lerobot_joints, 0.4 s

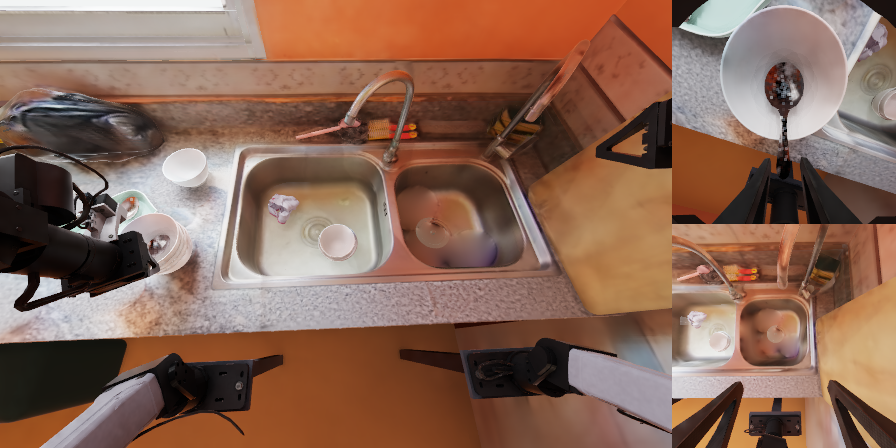R joints -14 75 99 -84 -6 -11, 273 -353 515, 50 0 -87, 0 -100 0, 92. L joints 19 67 53 -68 0 -1, 190 381 317, 13 5 -99, 36 -93 0, 33. Camera 62 56 748, 44 -4 -90, -4 -100 2
{"right_j1.pos": -13.7, "right_j2.pos": 75.4, "right_j3.pos": 99.4, "right_j4.pos": -84.2, "right_j5.pos": -6.1, "right_j6.pos": -11.4, "right_grip.pos": 100, "left_j1.pos": 19.1, "left_j2.pos": 66.8, "left_j3.pos": 53.0, "left_j4.pos": -67.7, "left_j5.pos": 0.4, "left_j6.pos": -1.5, "left_grip.pos": 36}

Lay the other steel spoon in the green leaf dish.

{"right_j1.pos": -13.7, "right_j2.pos": 75.4, "right_j3.pos": 99.4, "right_j4.pos": -84.2, "right_j5.pos": -6.1, "right_j6.pos": -11.4, "right_grip.pos": 100, "left_j1.pos": 19.1, "left_j2.pos": 67.2, "left_j3.pos": 51.5, "left_j4.pos": -66.0, "left_j5.pos": 0.3, "left_j6.pos": -2.8, "left_grip.pos": 0}
